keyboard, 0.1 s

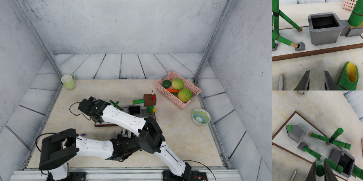R -177 724 454, 3 78 63, 72 -45 53, 13. L -48 805 366, 9 51 86, 99 2 -11, 25. Camera 881, 0 76 65, 100 0 0

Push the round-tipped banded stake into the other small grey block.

R> x13
